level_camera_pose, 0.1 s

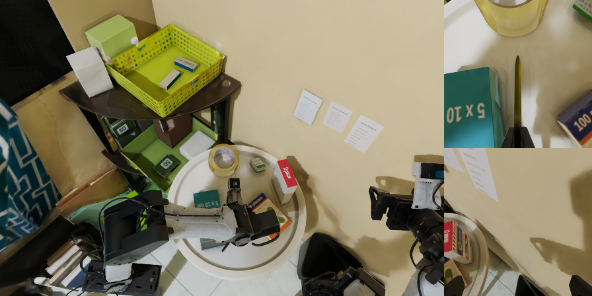R 397 566 244, 4 55 83, 100 0 -5, 95. L 37 819 298, -9 76 64, 100 8 4, 8. Camera 960, 1 84 53, 100 -1 0
R599642311504555583600500495095 L509705324491576564600508504008

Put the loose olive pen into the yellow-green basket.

L508702326493575565600508502001
